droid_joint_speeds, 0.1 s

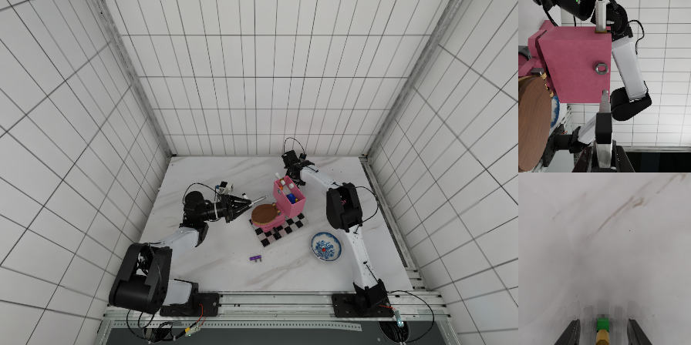R joints 23 142 120 -43 23 41, 554 -133 36, 51 -20 -83, -39 -92 -2, 39. L joints -9 78 28 51 67 -91, 281 101 229, 23 -97 0, 1 0 100, 18. Camera -119 57 882, 64 1 -76, 0 -100 0

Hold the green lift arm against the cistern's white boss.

[0.00, 0.00, 0.00, 0.00, 0.00, 0.00, 1.00, 0.00, 0.00, 0.00, 0.00, 0.00, 0.00, 1.00]
